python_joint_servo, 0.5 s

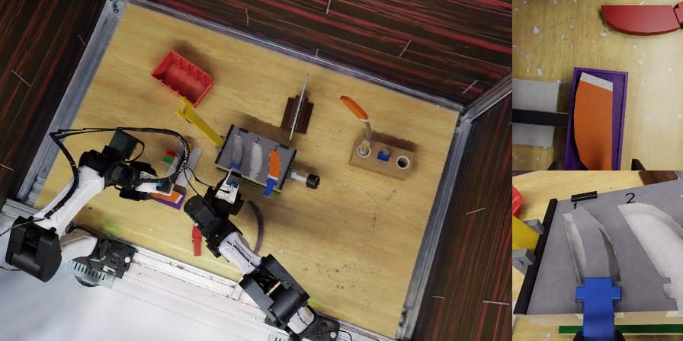R joints 62 108 53 10 48 50, 303 16 82, 88 8 -47, -2 -98 -21, 18. L joints -7 75 44 -54 29 78, 204 200 94, 3 -50 -87, -100 -7 1, 42. Camera 69 -144 1469, 20 7 -98, 33 -94 0
right.servo_j([1.090, 1.893, 0.930, 0.172, 0.836, 0.878])
right.gripper.move(0.018)
left.servo_j([-0.114, 1.310, 0.774, -0.940, 0.514, 1.368])
left.gripper.move(0.042)

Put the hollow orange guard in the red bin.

right.servo_j([1.088, 1.897, 0.998, 0.011, 0.828, 0.904])
right.gripper.move(0.000)
left.servo_j([-0.139, 1.341, 0.717, -0.825, 0.509, 1.332])
left.gripper.move(0.044)
